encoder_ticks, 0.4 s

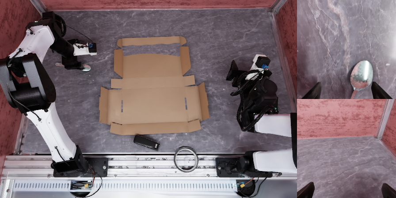R joints 0 90 14 64 6 2, 375 -328 119, 97 -11 -21, -12 -99 0, 94. L joints 10 129 102 -58 13 93, 449 350 34, 11 -20 -97, -99 -13 -8, 73. Camera 19 38 786, 31 1 -95, 0 -100 -2
2042,3076,2212,2777,2115,2075,94,2166,3519,3207,1384,2194,3107,73

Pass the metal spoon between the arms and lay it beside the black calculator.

2042,3076,2212,2777,2115,2075,94,2164,3539,3175,1386,2193,3118,72
